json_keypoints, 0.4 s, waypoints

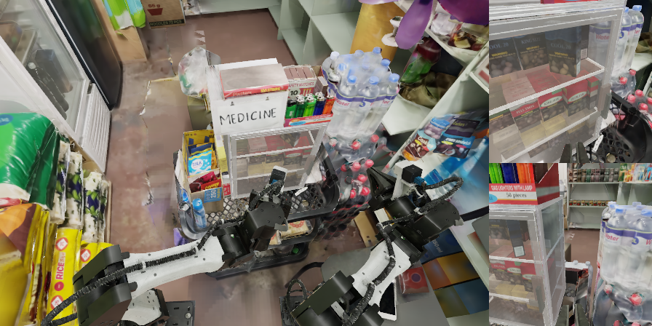R 282 -361 311, 95 32 -1, 32 -95 -2, 5. L 279 -116 283, 91 -38 -16, -39 -92 -1, 4. Camera -84 -4 901, 57 -3 -82, -4 -100 1
{"right": {"points": [168.3, -399.0, 312.0, 278.1, -348.9, 311.1, 286.1, -372.9, 310.6]}, "left": {"points": [169.3, -70.9, 301.6, 274.1, -127.4, 282.5, 283.3, -105.4, 282.8]}}

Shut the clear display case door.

{"done": true}
